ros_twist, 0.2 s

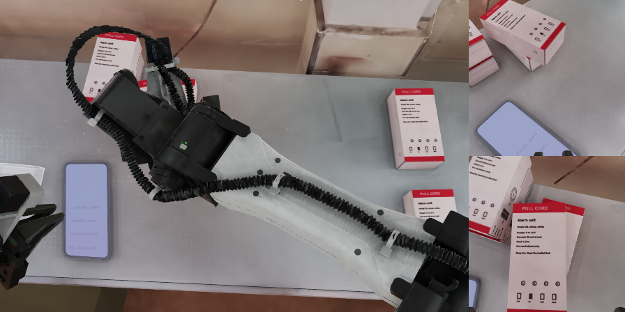R 325 95 171, 58 18 -80, 23 -97 -6, 87. L 183 239 167, 57 -58 -58, -71 -70 1, 13. Camera 57 -6 801, 32 1 -95, 3 -100 0

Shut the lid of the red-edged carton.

right_twist: {linear: {x: 0.001, y: 0.002, z: -0.001}, angular: {x: -0.01, y: 0.01, z: 0.00}}
right_gripper: {position: 0.088}
left_twist: {linear: {x: 0.000, y: 0.000, z: 0.000}, angular: {x: 0.00, y: 0.00, z: 0.00}}
left_gripper: {position: 0.012}
